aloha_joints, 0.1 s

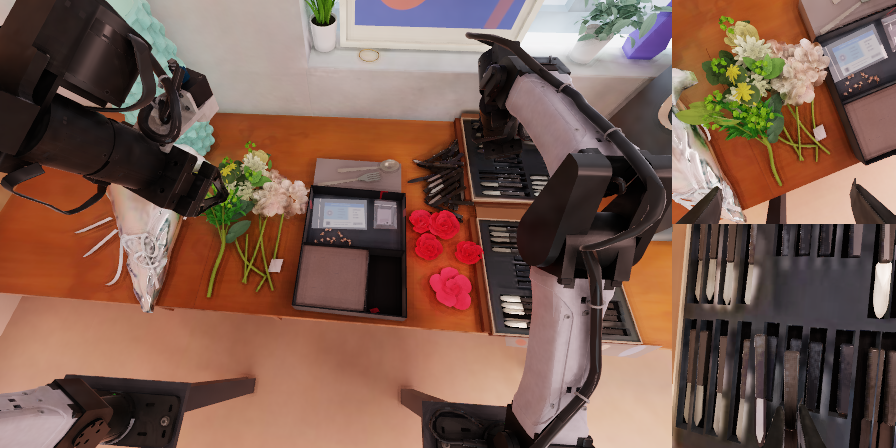R joints 1 146 132 -63 28 87, 548 -382 49, 22 -45 -86, -97 -6 -22, 7. L joints -29 91 97 -75 -1 -3, 307 146 242, 34 -16 -93, -42 -91 0, 78. Camera 98 -66 572, 43 6 -90, 6 -100 -3
[-0.504, 1.585, 1.697, -1.312, -0.014, -0.055, 0.85, 0.011, 2.545, 2.308, -1.092, 0.483, 1.511, 0.08]

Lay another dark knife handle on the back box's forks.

[-0.504, 1.585, 1.697, -1.312, -0.014, -0.055, 0.85, 0.011, 2.540, 2.317, -1.085, 0.510, 1.531, 0.00]
